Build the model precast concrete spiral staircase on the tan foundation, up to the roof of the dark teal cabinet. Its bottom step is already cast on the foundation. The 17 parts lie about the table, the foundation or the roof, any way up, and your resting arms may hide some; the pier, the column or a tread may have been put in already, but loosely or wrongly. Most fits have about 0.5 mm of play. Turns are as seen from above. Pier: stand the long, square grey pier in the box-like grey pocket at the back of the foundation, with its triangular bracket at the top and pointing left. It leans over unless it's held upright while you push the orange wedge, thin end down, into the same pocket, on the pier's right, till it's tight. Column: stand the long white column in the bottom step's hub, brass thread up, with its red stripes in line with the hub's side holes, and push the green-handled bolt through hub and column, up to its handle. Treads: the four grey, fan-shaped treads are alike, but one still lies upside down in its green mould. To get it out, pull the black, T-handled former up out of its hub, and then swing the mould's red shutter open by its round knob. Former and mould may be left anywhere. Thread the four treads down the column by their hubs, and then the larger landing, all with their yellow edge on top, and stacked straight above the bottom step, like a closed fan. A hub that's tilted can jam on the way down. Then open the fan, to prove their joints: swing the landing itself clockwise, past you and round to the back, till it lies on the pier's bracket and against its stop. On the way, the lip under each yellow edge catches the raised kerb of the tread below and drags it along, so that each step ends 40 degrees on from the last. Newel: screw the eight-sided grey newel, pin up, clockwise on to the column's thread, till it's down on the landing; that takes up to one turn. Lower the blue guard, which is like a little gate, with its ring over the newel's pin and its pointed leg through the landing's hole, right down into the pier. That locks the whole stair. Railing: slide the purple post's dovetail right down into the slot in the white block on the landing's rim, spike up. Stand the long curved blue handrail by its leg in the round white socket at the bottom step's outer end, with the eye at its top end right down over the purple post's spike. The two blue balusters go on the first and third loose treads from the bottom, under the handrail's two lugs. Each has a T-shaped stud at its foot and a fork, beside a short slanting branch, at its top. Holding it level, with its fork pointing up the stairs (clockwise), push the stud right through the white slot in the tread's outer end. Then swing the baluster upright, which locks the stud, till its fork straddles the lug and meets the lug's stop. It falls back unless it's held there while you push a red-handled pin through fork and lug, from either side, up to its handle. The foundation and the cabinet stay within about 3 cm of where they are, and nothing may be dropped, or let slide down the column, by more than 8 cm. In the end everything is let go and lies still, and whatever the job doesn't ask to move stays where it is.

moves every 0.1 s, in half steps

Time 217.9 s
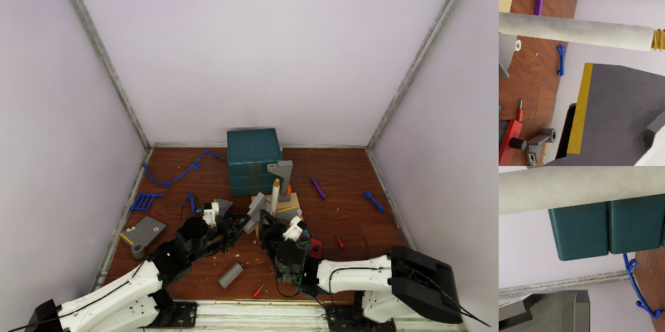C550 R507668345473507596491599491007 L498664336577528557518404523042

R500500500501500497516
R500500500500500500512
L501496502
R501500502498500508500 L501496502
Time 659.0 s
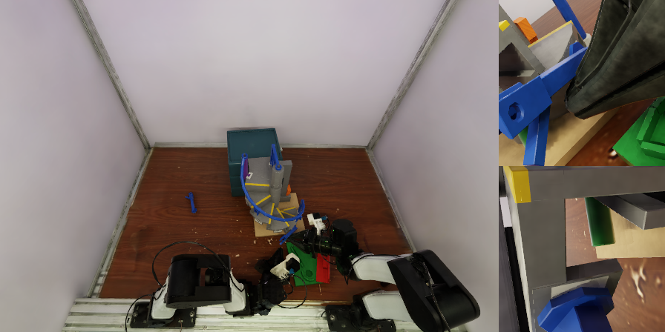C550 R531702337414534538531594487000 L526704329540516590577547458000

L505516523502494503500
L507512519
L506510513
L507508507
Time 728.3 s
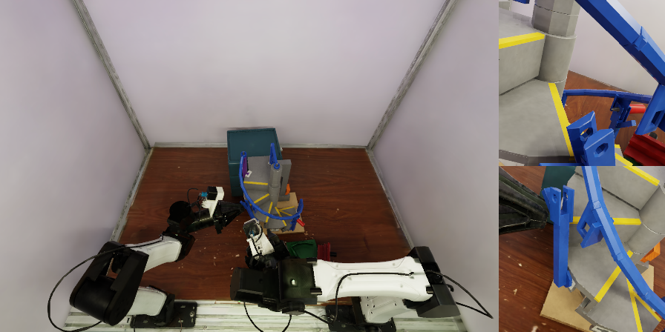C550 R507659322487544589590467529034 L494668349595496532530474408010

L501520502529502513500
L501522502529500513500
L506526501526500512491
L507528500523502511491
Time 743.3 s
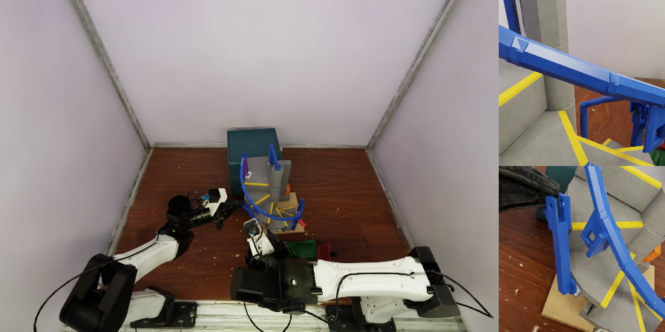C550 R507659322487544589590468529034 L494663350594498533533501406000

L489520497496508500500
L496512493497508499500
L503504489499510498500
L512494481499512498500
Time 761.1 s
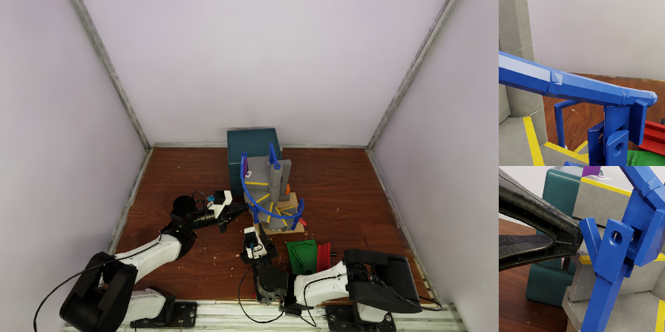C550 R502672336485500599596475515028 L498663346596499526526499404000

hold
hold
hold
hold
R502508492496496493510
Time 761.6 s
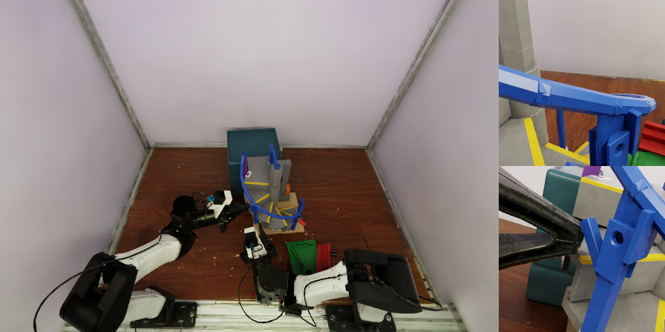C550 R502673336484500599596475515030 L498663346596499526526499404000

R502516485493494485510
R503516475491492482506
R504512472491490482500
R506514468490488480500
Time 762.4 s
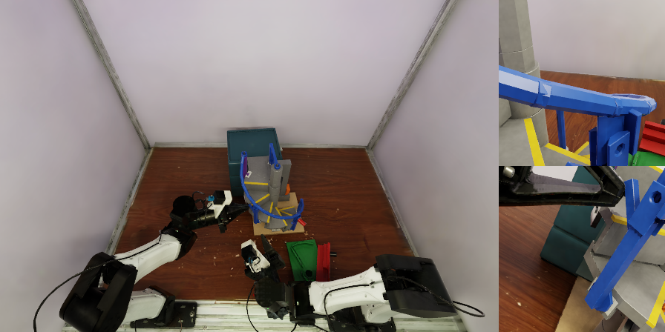C550 R503676326474513596585457529038 L498663346596499526526499404000

R503514463486484473500
R500506462483484473500
R498502462483482473500
R498502459481480469500
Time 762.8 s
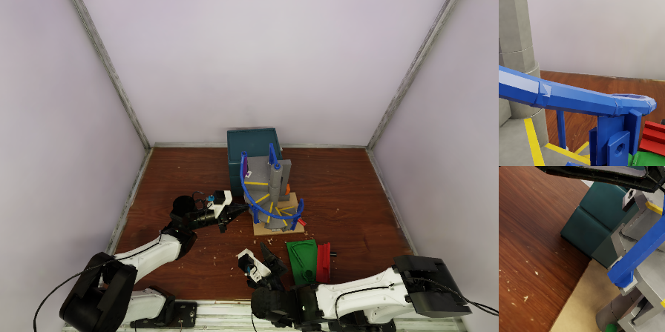C550 R503677319467524591575447541038 L498663346596499526526499404000

R503508458480478463500
R502506457479476461500
R502502457478476460500
R503502458478474460500
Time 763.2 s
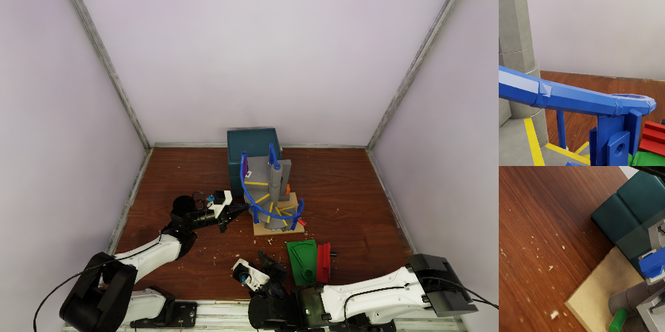C550 R502678313462539584557439555038 L498663346596499526526499404000

R502500461477474458500
R505502466478474457500
R503498467478472457500
R504502472480472456500
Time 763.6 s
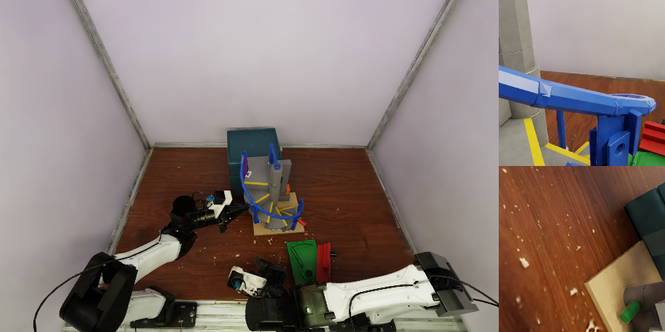C550 R501678307460555573538437568038 L498663346596499526526500404000

R502502473479470454500
R504506476479470454500
R503510477480470452500
R506516482480470452500
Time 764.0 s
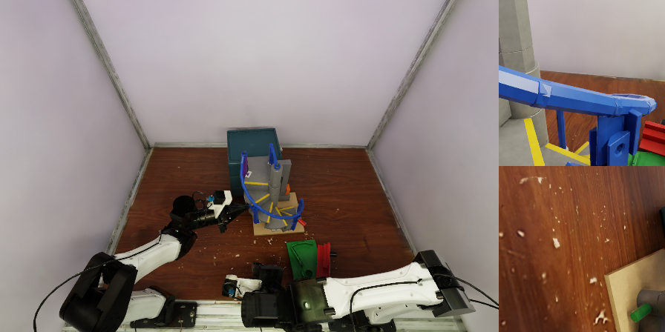C550 R500677303462569561514439578038 L498663346596499526526500404000

R505516481480470452500
R506516482480470452500
R506516482480470452500
R509518485478470453500
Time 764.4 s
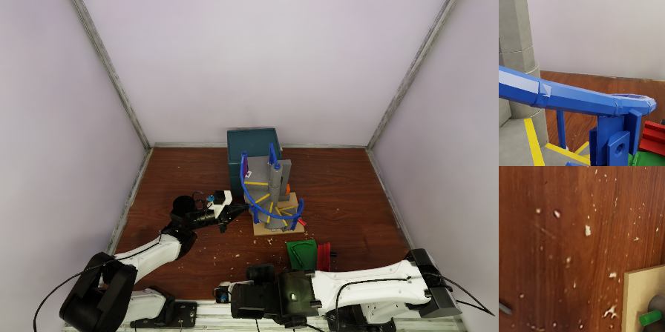C550 R498679301470582549490446584038 L498663346596499526526500404000

R512520485478470453500
R512522485478470453500
R512524485478470453500
R514528484478470453500
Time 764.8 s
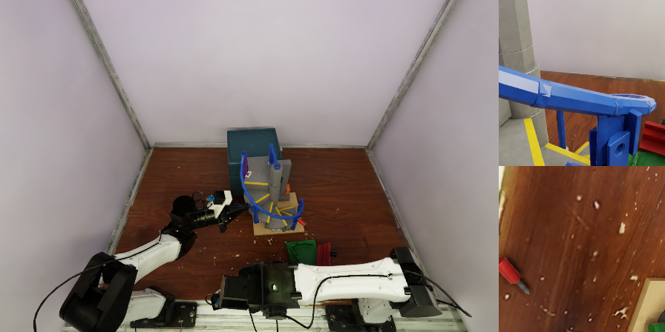C550 R497682299482591537469459586038 L498663346596499526526500404000

R517532485478470453500
R518536484478470453500
R518538484478470453500
R521540485478470453500
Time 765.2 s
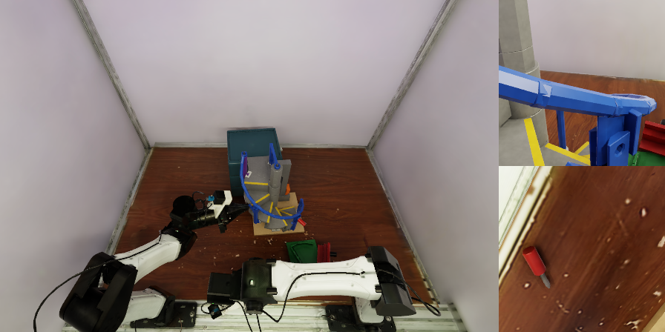C550 R497688297496596527449475582038 L498663346596499526526500404000

R520538487480472456500
R521530489482478464500
R521524492485484472500
R521518492487488475500
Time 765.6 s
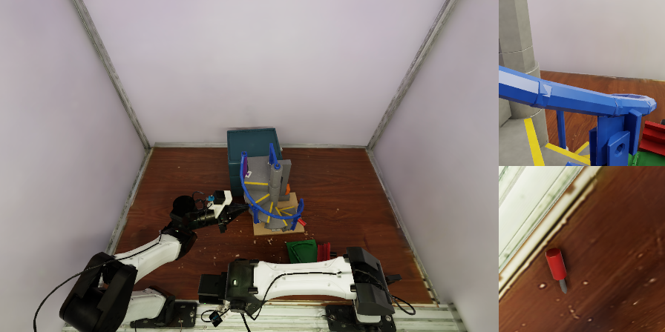C550 R497694295507597521438488577038 L498663346596499526526500404000

R517516494489490479500
R516516495489492479500
R517512497491494482500
R516512499493496481500
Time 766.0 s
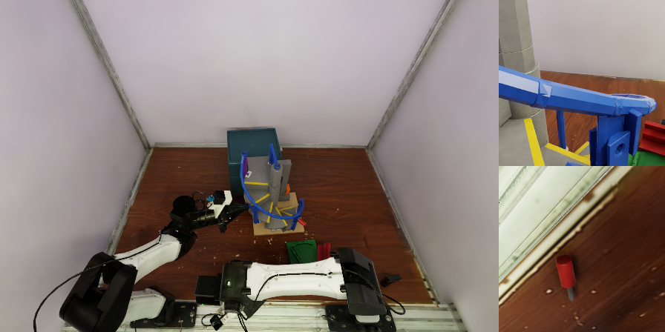C550 R497697294512597519434493575038 L498663346596499526526500404000

R516512499494498483500
R514512501494498483500
R516508499493500485500
R516502499495500489500
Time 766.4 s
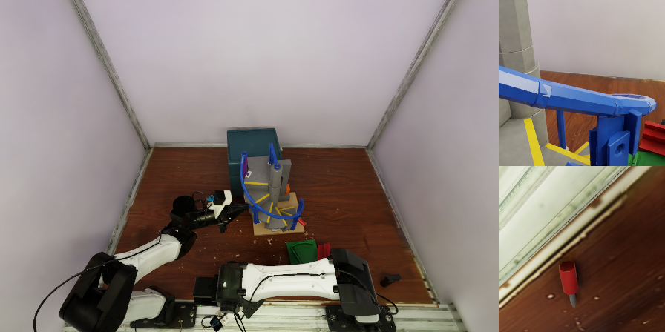C550 R497699294515597519433496574038 L498663346596499526526500404000

R517498501495500489500
R517496501495502489500
R517496501496502490500
R517498501496502490500
R514500501496502490500
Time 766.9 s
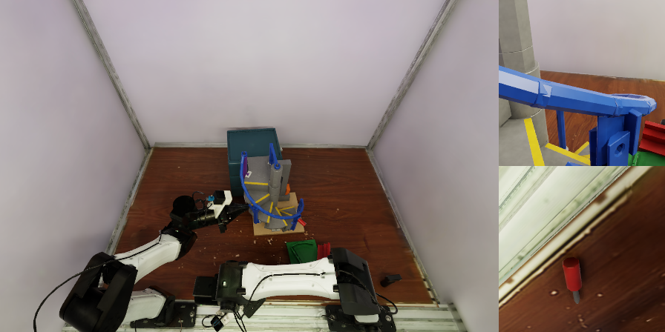C550 R498698294516597518433498574038 L498663346596499526526500404000

R510500501498500492500
R507500500
R504500500
hold
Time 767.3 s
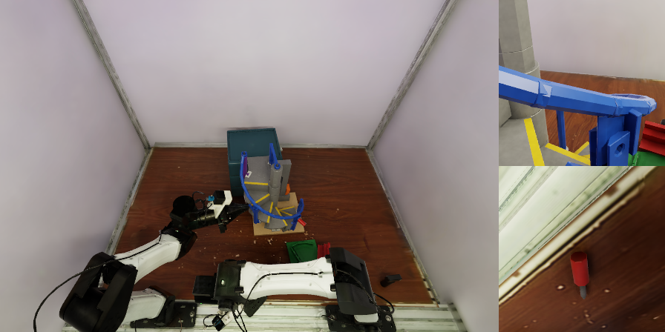C550 R499698294519597517433501574038 L498663346596499526526500404000

hold
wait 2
R494528506501492506500
R489554509502484511500
R489552509502484511500
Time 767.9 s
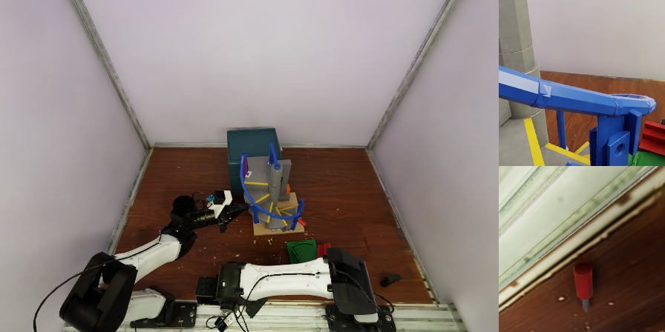C550 R501704294521596517430503571038 L498663346596499526526500404000

R487546513503488512500
R483536515502492515500
R495540515502496511500
R495526510504498510500
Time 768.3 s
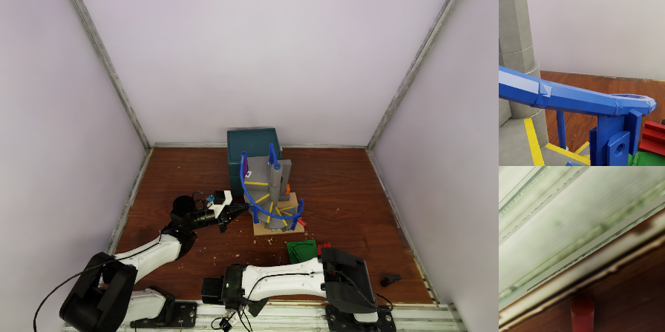C550 R501711296519597517427502569038 L498663346596499526526500404000

R492520510504498510500
R494518509502498508500
R498520508503498505500
R501518509
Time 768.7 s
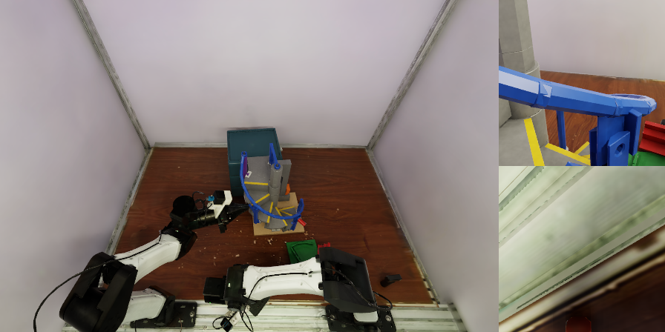C550 R501714296517597517427501568038 L498663346596499526526500404000

R499512506
R501514506
R504514507503500501500
R507518507
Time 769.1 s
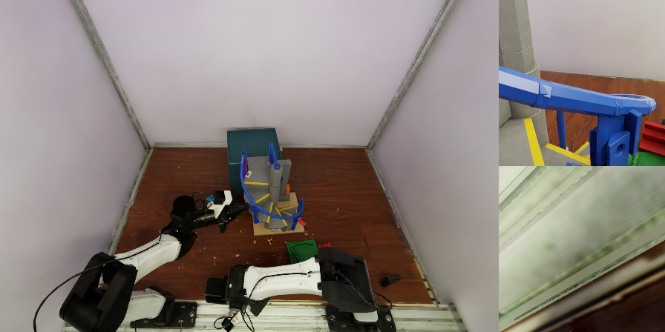C550 R502715296517597517427501568038 L498663346596499526526500404000

R507516507
R506516506
R503510505
R500508504
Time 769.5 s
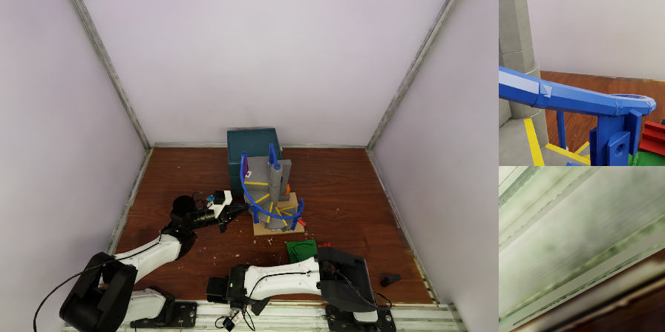C550 R503717297518597517427502568038 L498663346596499526526500404000

R500506504
R500506504
R499504503
R499502503
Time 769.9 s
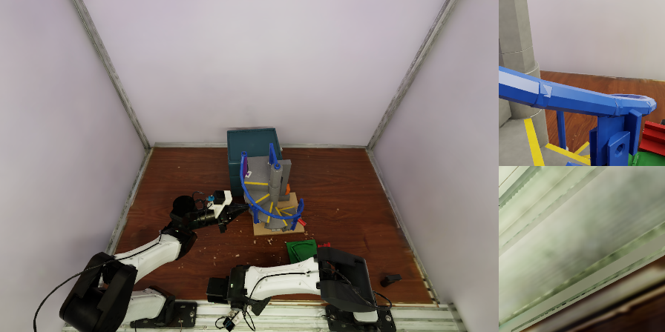C550 R503717297517597517427501568038 L498663346596499526526500404000

hold
hold
hold
hold
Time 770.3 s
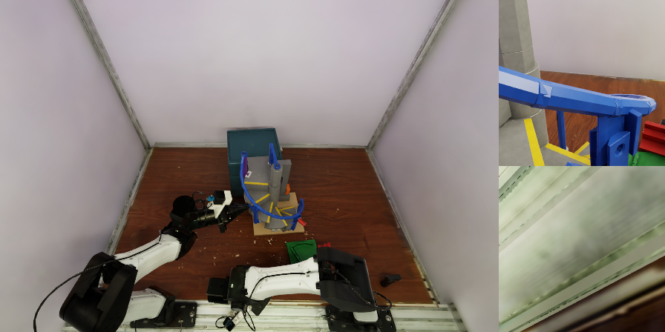C550 R503718297517597518427501568038 L498663346596499526526500404000

hold
R500500500500502500462
R500500500500502500462
R500498500500502500485
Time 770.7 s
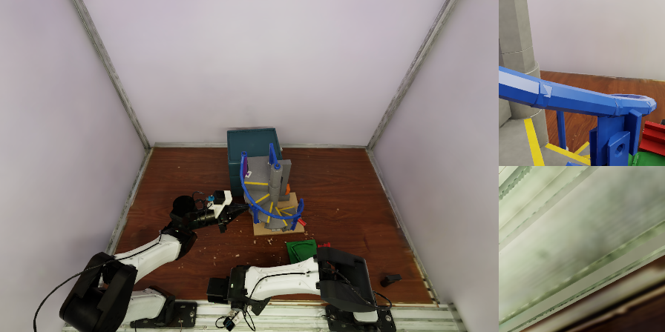C550 R503718297517597518427500568011 L498663346596499526526500404000

R500498500500502500491
R500498500500502500491
R500500500500500500491
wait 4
R506478501501500497491
R511456503501500494491
R501430516507498503491
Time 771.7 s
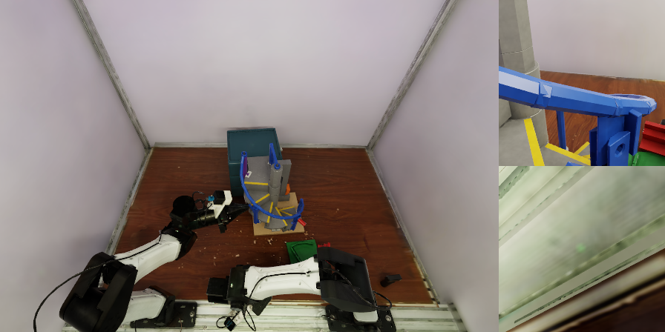C550 R504716297519597518427502568011 L498663346596499526526500404000

R487408529514496515491
R476386550524494528491
R469372564529492536491
R463368574534490540491
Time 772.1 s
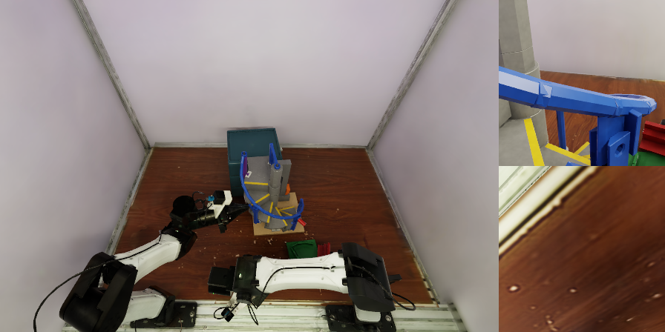C550 R501701304506596527427486567011 L498663346596499526526500404000

R463368577536488539491
R457370576537488541491
R453368576538488542491
R450364575538488547491
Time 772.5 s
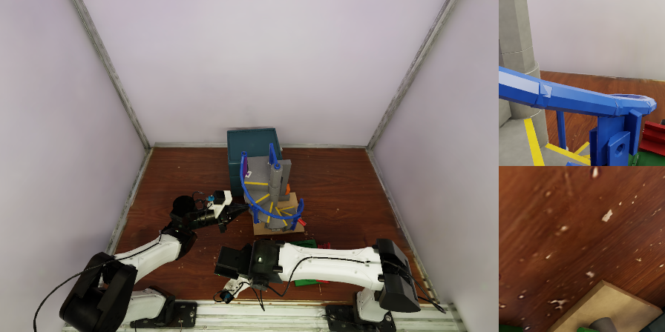C550 R497684315489590542429463560011 L498663346596499526526500404000

R448360576539488549491
R451362573538488547491
R452366567534490545491
R465392557527492537491
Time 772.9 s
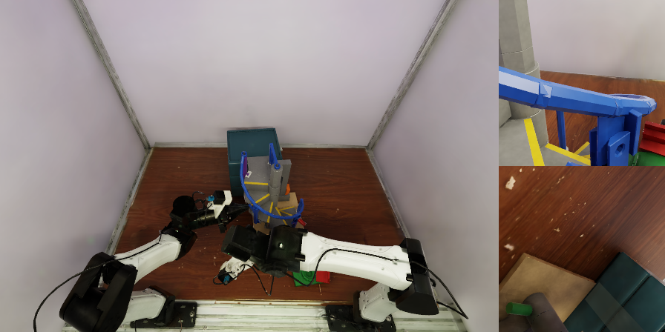C550 R493669325472580553435444551011 L498663346596499526526500404000

R475416548521494530491
R484436538516494523491
R485450526512494519491
R488462519509496515491
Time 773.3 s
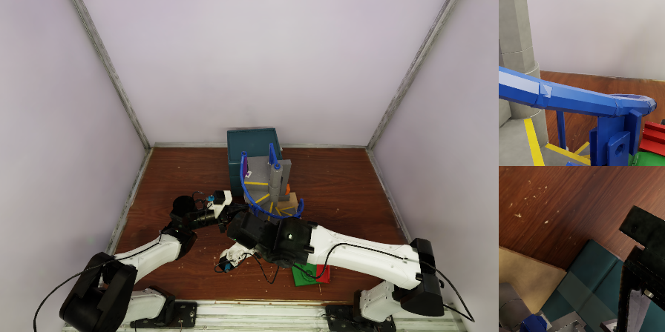C550 R493663330467575557438437547011 L498663346596499526526500404000

R491470515507496515491
R495474515506498513491
R497476514504498514491
R498476513504498514491
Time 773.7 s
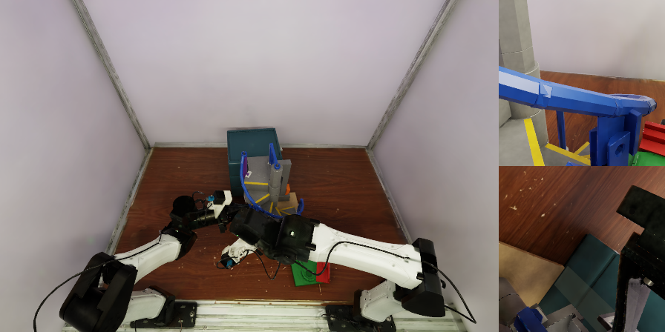C550 R494663333468575558438437547011 L498663346596499526526500404000

R494476509504496514491
R489474505504496514491
R485474502504496514491
R485474502504496514491
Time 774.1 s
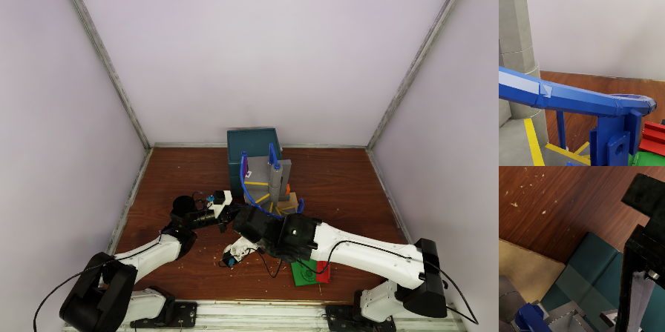C550 R495663333467575558438437547011 L498663346596499526526500404000

R485474502504496514491
R485474502506498513491
R487478501505498511491
R491484501502498508491
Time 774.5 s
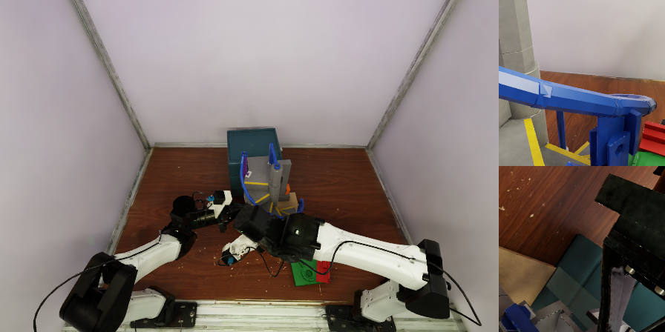C550 R494660334464572559441433545011 L498663346596499526526500404000

R494492499
hold
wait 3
R505502504
R508502509502502499491
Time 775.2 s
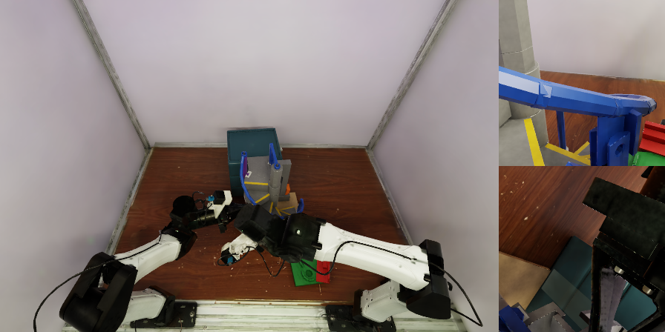C550 R493660334462572559441432545011 L498663346596499526526500404000

R508500509
R505498509
R504498507
R503498505
R503498505
R503498505
R502498503
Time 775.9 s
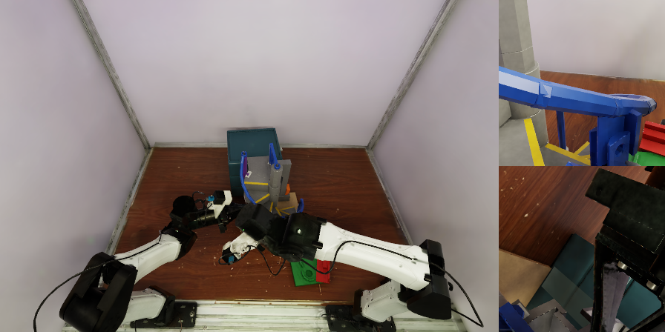C550 R494660334463572559441432545011 L498663346596499526526500404000

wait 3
R504498507
R506498510501498502491
R508498514
R507500512
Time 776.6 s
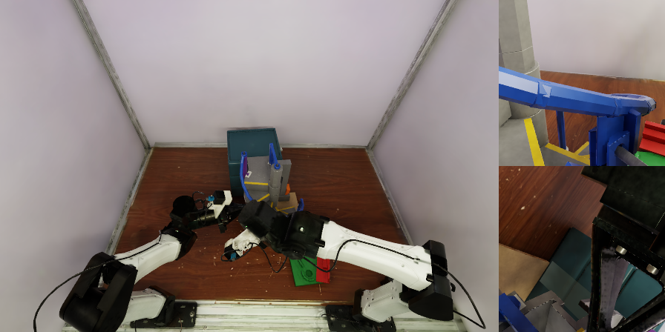C550 R496659337463571560442432544011 L498663346596499527527500404000

R504502507
R502504508
R504504507
R504502507
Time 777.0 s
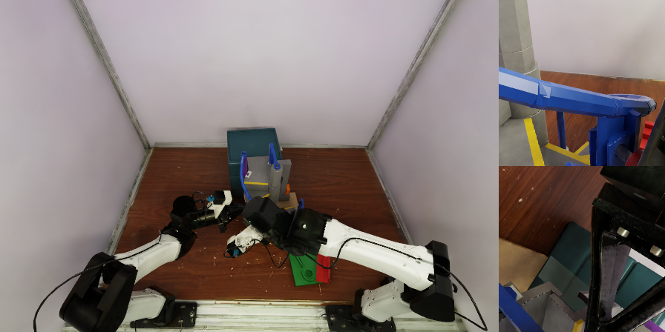C550 R497659339463570561442432544011 L498663346596499527527500404000

R504504507
R501502506
R502504508
R502504508
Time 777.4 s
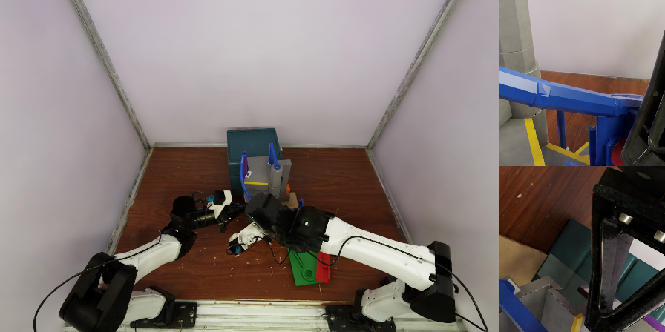C550 R498659340462571560442432544011 L498663346596499527527500404000

R505504509
R509504511500500500491
R509504511
R508506509
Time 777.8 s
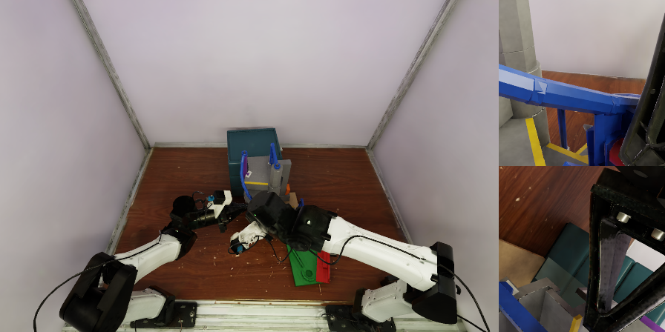C550 R498659341460570559442431543011 L498663346596499527527500404000

R508506509
R508506509
R508506509
R508506509
R500500500500500500491
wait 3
R500500500500500500525
R500500500500500500525
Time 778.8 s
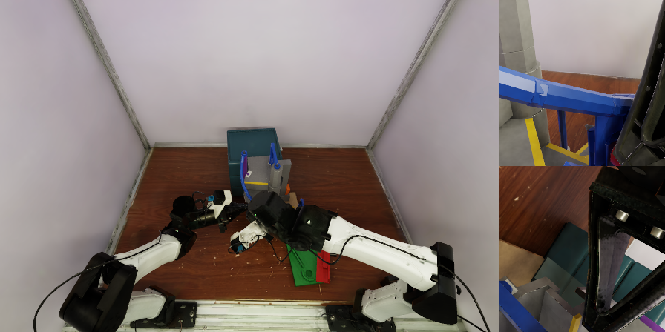C550 R499659341460570559442431543025 L498663346596499527527500404000

R500500500500500500519
R496500493
R493500493
R493502493
R496500493
R497500495
R497500495
R497500495
R498500497
R498500497
R498500497
R512490481499500498500 L480502494500502500500
R526480465495502496500 L458506486498504501500
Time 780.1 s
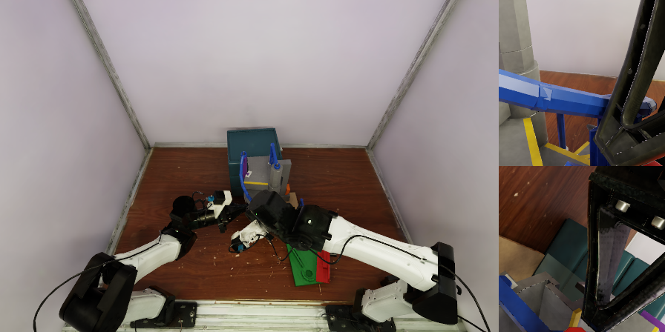C550 R499658340461570559442431543034 L497663346596499527527500404000

R541466456494508501500 L439510481494498501530
R551456457493516507500 L433512478490492504530
R562452467492528514500 L440520471487482506520
R566454474491538520500 L447526467481470507500
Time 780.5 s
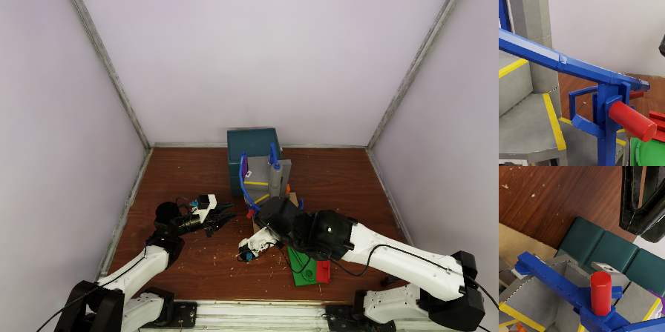C550 R506653333460571558446430548034 L487662342594499533533500406029

R574460476487546524500 L457530465482464509500
R581466476486550527500 L463530471480456510500
R584468476486552530500 L472532482482454509500
R584472476486554530500 L481536488480456510500
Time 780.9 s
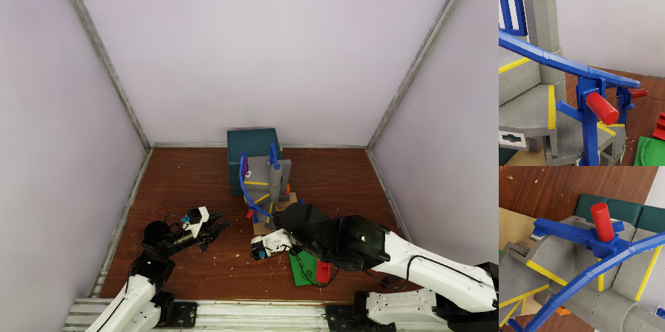C550 R517646328461568562468427560034 L482660334587498549549500413029

R581482479485554528500 L484538501482456509500
R578490482483554527500 L485534507485458509500
R578492485483556527500 L488532512485460509500
R577490488483556527500 L491524512488462507500
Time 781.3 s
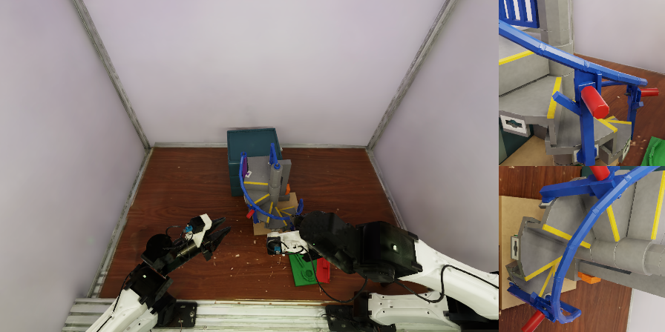C550 R527644323466568565493429570034 L483661331580501560560499420029

R573490488485554528500 L495520515490466506500
R572488491486554530500 L497510514493470504500
R569486493487554532500 L496504512495478503500
R567486494488554533500 L499502510497484502500
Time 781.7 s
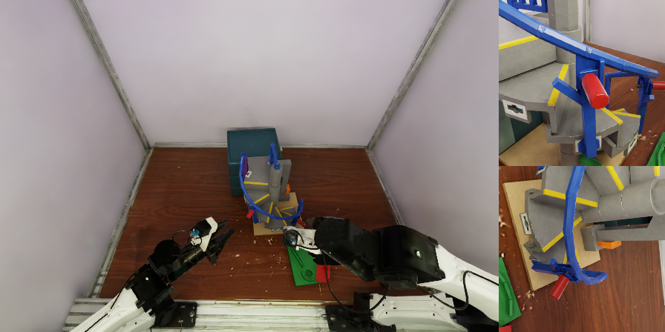C550 R537643320471569566519436575034 L485663331574505567567499426029

R564488498488554533500 L498498508497488499500
R564490501488554533500 L500496507497492499500
R563494503488554533500 L497494507499494498500
R560496506487552532500 L497494507
